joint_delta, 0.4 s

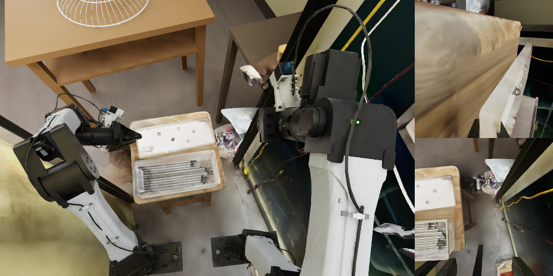R joints -12 76 98 -83 -7 -12, 273 -189 307, 49 2 -87, 2 -100 -1, 50. L joints 26 135 95 -77 57 31, 382 179 43, 14 -86 -49, 9 -48 87, 14. Camera 62 -5 732, 40 -8 -91, -9 -99 4

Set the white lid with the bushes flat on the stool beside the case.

R500500500500500500499 L496524516526478492486
